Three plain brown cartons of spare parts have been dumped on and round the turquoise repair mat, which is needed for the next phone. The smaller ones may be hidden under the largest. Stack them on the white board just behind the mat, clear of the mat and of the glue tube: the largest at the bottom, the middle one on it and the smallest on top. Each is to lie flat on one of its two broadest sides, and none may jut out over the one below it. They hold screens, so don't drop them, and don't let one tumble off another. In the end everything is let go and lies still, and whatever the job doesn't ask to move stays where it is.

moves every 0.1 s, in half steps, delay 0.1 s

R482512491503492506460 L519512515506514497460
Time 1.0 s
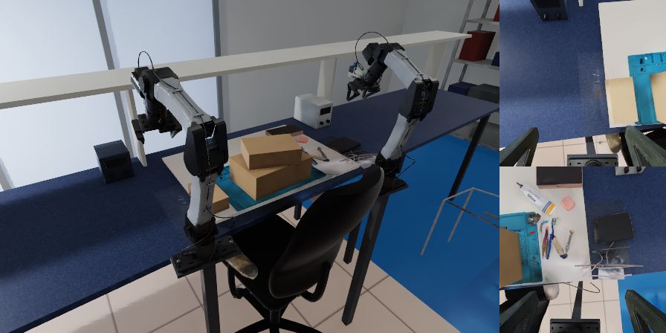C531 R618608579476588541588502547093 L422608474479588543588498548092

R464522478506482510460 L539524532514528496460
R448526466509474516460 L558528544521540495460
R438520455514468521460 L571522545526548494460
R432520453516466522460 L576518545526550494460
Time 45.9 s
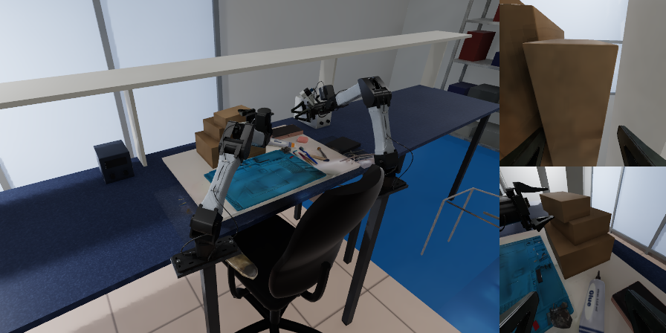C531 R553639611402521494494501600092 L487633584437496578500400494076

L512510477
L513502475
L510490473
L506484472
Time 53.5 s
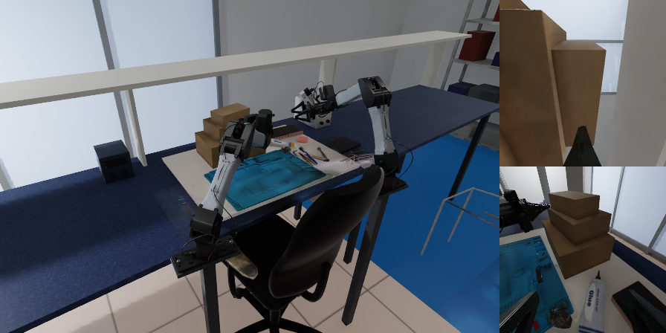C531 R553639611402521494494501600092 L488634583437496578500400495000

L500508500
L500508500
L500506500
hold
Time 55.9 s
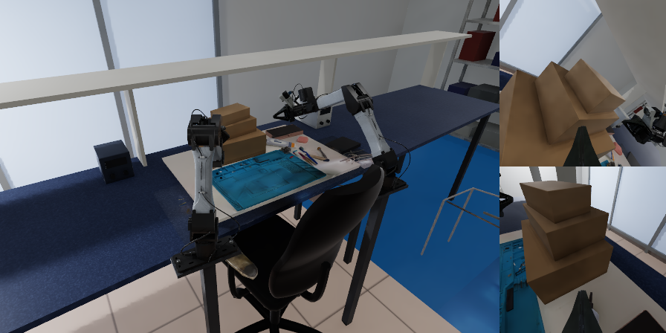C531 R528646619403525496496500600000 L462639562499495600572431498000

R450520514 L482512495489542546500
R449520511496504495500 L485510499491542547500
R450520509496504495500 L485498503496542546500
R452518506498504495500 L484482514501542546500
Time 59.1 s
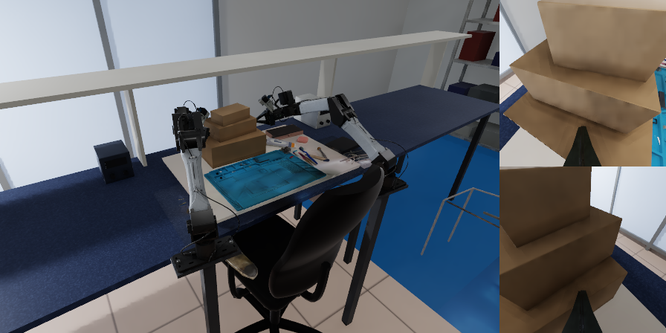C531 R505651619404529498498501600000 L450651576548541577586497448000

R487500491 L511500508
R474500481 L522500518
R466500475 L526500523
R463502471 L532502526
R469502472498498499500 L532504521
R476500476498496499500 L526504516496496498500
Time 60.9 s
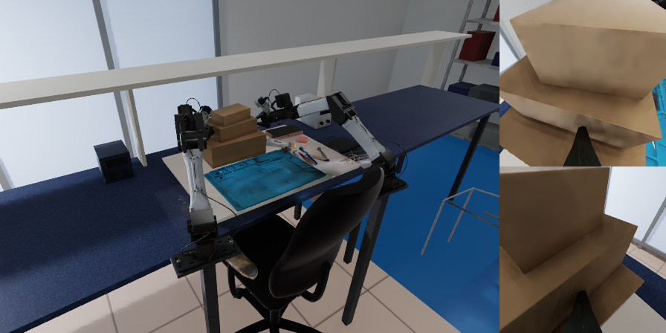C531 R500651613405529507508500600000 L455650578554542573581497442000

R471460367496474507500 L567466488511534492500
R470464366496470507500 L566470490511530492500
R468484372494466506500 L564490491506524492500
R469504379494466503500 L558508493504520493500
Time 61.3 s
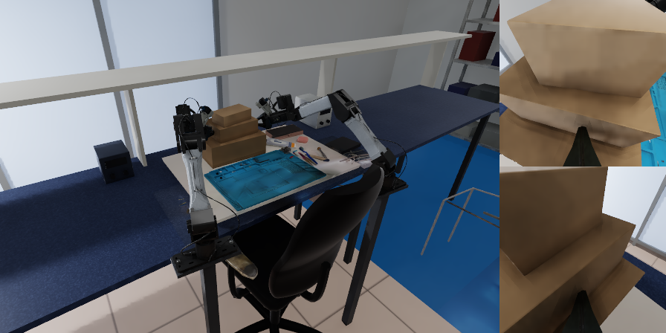C531 R502651610405529513514499599000 L455650577559541570577497437000

R479506407493474501500 L534512496503512495500
R489508431494480499500 L513516498499506497500
R488506433494480499500 L513516498
R496502448495486497500 L496514498497500501500
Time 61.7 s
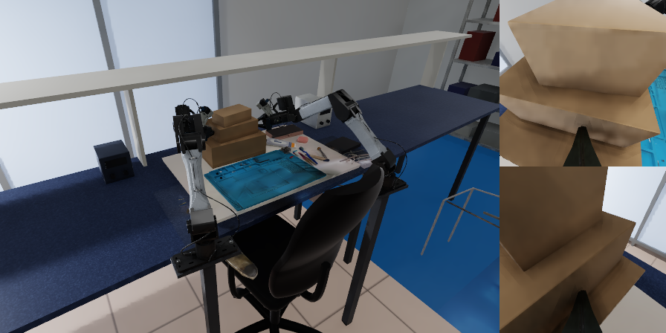C531 R502652610405529514514499599000 L455650577560540569576497436000

R505498462495490497500 L482514500497496501500
R508496472496492498500 L473514499496494503500
R511494479496494498500 L473514499496494503500
R517488482498492499500 L470508497496494503500
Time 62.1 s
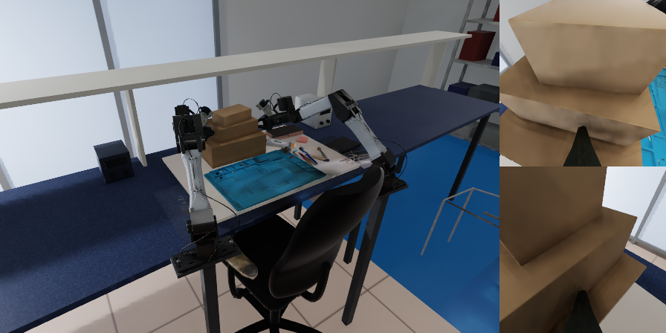C531 R503653610406530514515500599000 L455650577560540569576497435000

R522484484498492499500 L467504494499494502500
R523478487500492500500 L465498493
R524470488501492503500 L468496492
R524464490503492504500 L473496490
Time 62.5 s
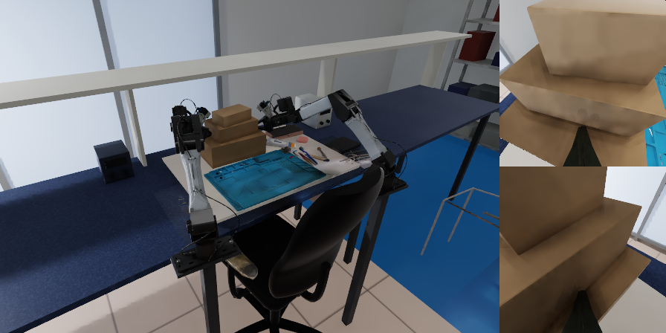C531 R503656609406532512514502599000 L451651577559541570577497437000

R528460494503494504500 L477492488
R528454499504496505500 L482490488
R526454498506496506500 L485490490
R521454495507496504500 L489488492
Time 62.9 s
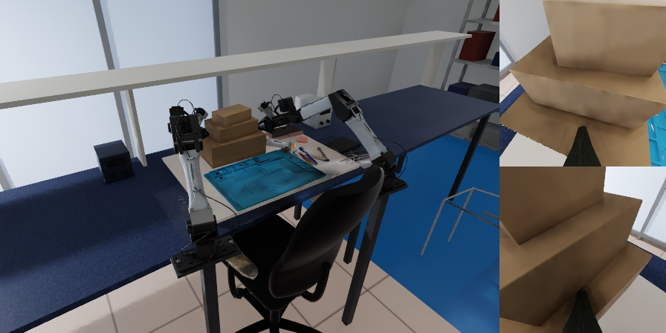C531 R505656609406533510512504599000 L449651576558541570578497437000

R517454493507496504500 L492488494
R515454492507496504500 L492488494
R515454492509496505500 L492488494
R514456496508498506500 L492488494
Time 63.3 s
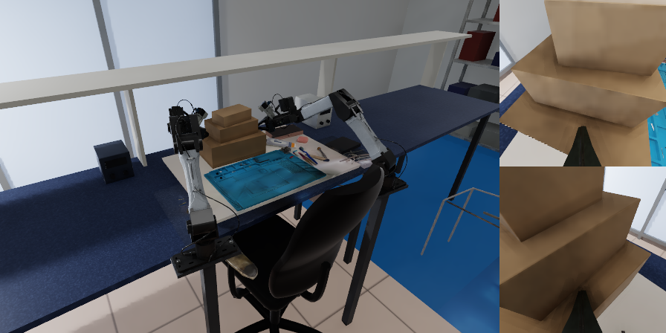C531 R506656609406533510512504599000 L449651576558541570578497437000

R508464498506498506500 L492488494
R503482499 L496488495
L497488496
R500504500 L502488496
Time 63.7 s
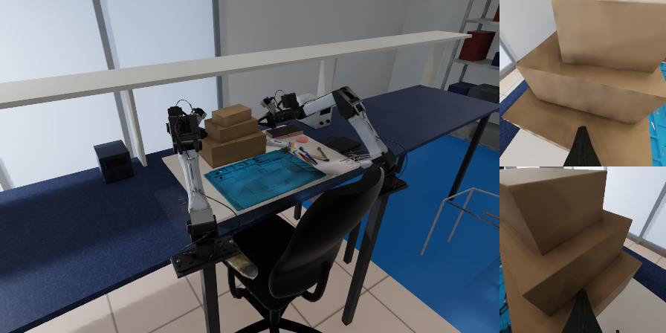C531 R507650608405531510511501599000 L447652575558541570578496438000

R500504500 L502488496
R500504500 L501488498
L501492498
hold
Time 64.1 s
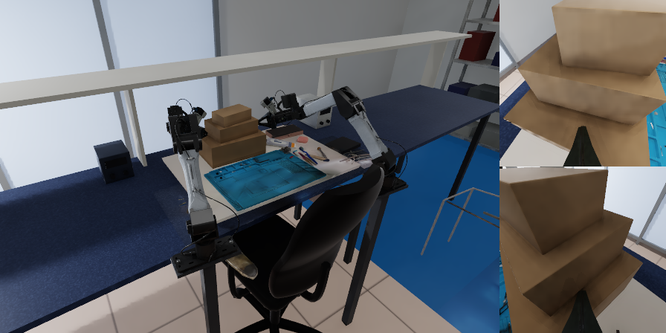C531 R507650608405530510510501599000 L447650575558541570578497438000

L501504498
L501506498
L501504498
hold
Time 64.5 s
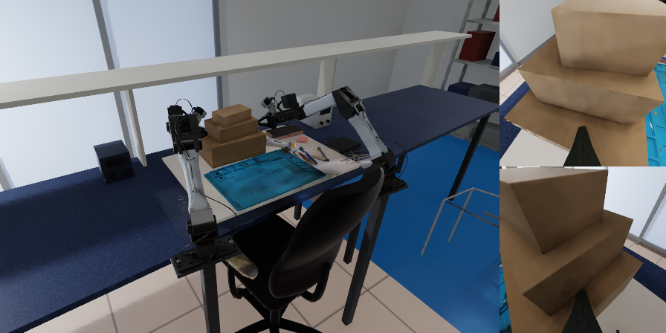C531 R507650608405530510510501599000 L448650575558541570578497438000

hold
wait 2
R515496506 L490492490
R528490511 L480486478
R552478505500500500540 L473480456500500500540
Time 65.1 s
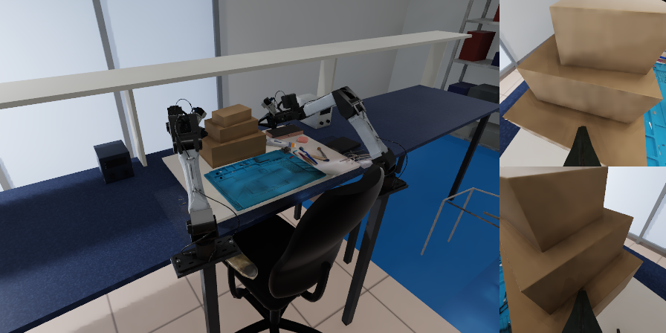C531 R508651609405531510511502599000 L447650574558541570578497438000

R564460498504500502540 L475476441500500500540
R564452482505498503540 L487476434500502500540
R554456475506496506540 L498482440502502501540
R544470473505496503540 L505490448500502500540
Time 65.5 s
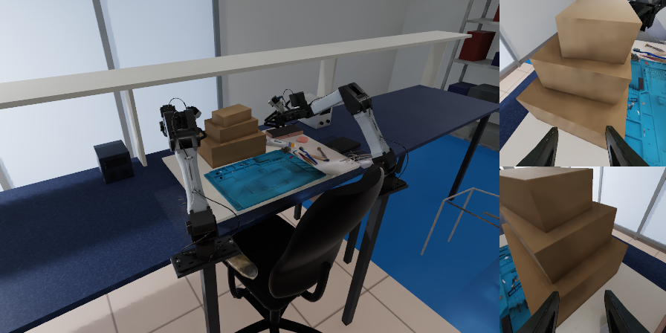C531 R519648608406532511513503599059 L443646564557542571579496439061

R536484476502496501523 L504496459500502500522
R524490485502496501508 L500500475500502500507
R518488487 L499500481
R516486486 L500502482
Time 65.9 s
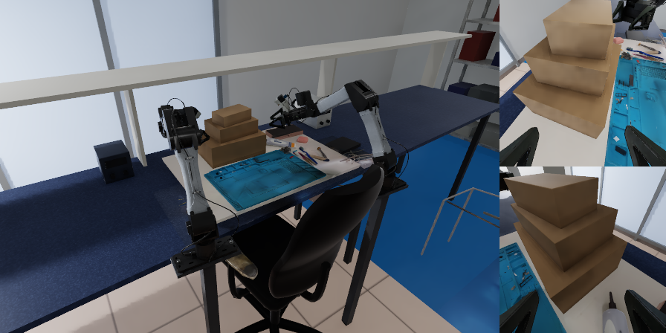C531 R525646605406531511512502599091 L444644557558542570578497438091

R516484486 L503502481
R516482488 L500500482
R516484491 L500500484
R516486491 L500500484
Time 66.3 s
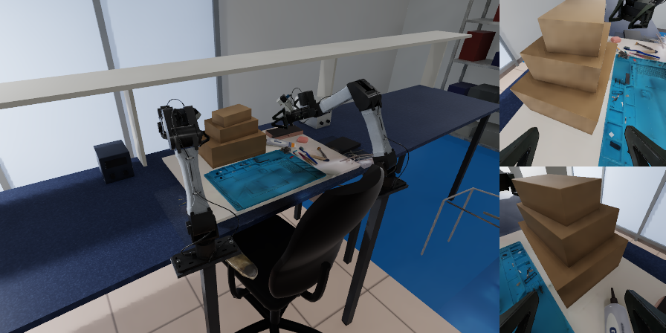C531 R527646603405531510512503599092 L444643554558542570578496438091

R514488491 L500502487
R508488493 L499502493
R503488495
R502490496 L497504501
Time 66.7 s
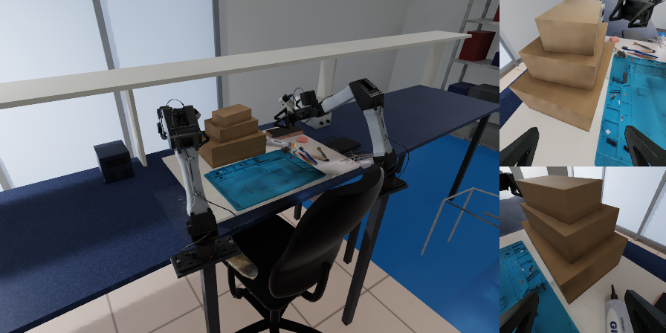C531 R529645602405531510512502599092 L445643552558542570578496438091

R501492498 L499506502
R501492498 L499506502
R501492498 L499506502
R500494500 L499506502
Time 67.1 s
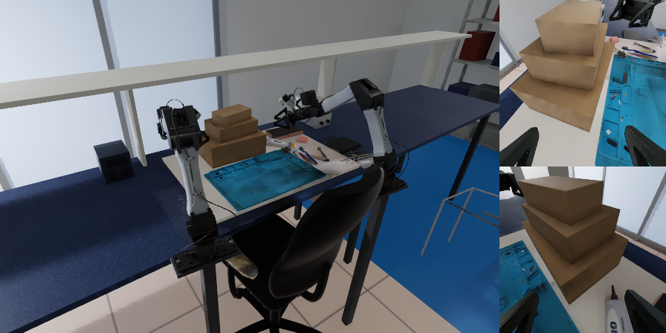C531 R529644602405531510511502599092 L445643552558541570578497438091

L499506502
L499506502
L499506502
L499506502
L499506502
L499506502
L499506502
L499504502
L499506502
L499504502
L499504502
L499504502
L499504502
L499504502
L500504500
hold
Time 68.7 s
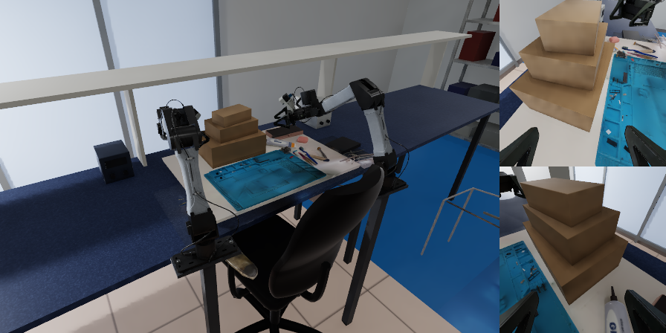C531 R529644602405530510511501599092 L444643552558541570578497438091

done
